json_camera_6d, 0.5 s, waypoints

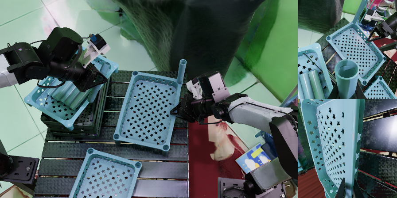R 85 47 1021, -71 17 69, 67 48 57, 11. L -137 -61 888, 60 13 79, 59 58 -56, 19. Camera 988, 0 -47 -88
{"right": {"position": [0.085, 0.047, 1.021], "rotation": [0.228, -0.862, 0.453, 0.669, 0.476, 0.570], "gripper": 0.011}, "left": {"position": [-0.137, -0.061, 0.888], "rotation": [0.532, -0.802, -0.273, 0.593, 0.583, -0.556], "gripper": 0.019}}

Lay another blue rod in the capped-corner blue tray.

{"right": {"position": [0.099, 0.071, 1.032], "rotation": [0.240, -0.831, 0.503, 0.722, 0.498, 0.479], "gripper": 0.000}, "left": {"position": [-0.249, -0.094, 0.954], "rotation": [0.587, -0.751, 0.302, 0.800, 0.481, -0.358], "gripper": 0.000}}
